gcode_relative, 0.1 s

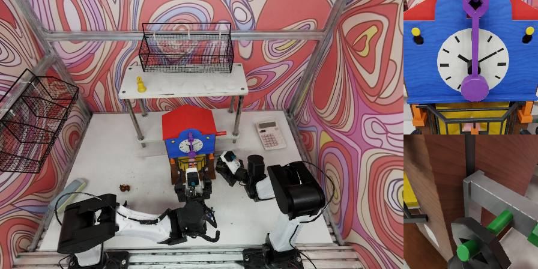R 349 -142 64, 57 74 -35, 79 -61 0, 28. L 235 -28 224, 100 9 0, 9 -100 1, 66. Camera -123 -58 873, 63 -1 -78, -2 -100 -1

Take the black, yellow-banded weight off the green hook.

T1 G91 G1 X-1.8 Y0.0 Z1.2 A0.0 B0.0 C0.0 S0.0
T2 G91 G1 X0.0 Y0.0 Z0.0 A0.0 B0.0 C0.0 S65.6
